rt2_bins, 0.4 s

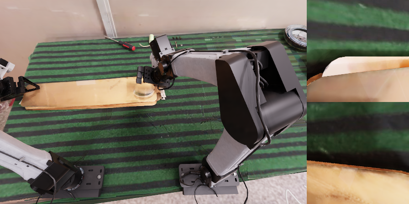R 365 -23 64, 30 41 -86, 6 -91 -41, 95. L 331 480 60, 43 -32 -84, 6 -92 38, 95. Camera -5 -33 587, 46 -2 -89, -2 -100 1

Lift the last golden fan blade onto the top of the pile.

0 128 115 142 124 128 125 0 129 143 139 133 127 127 0
